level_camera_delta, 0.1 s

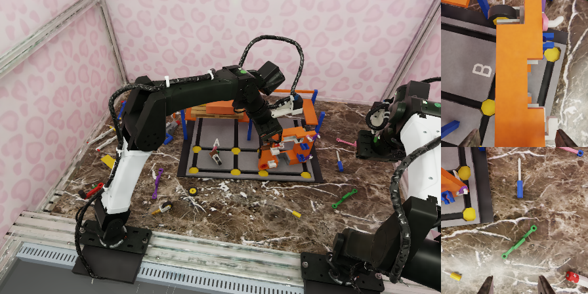R 386 538 464, 6 91 42, 99 1 -15, 37. L 165 581 592, 50 86 11, 20 1 -98, 64. Camera 746, 0 74 67, 100 0 0

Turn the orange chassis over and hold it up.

R500500500500500500502 L504519500499498502501
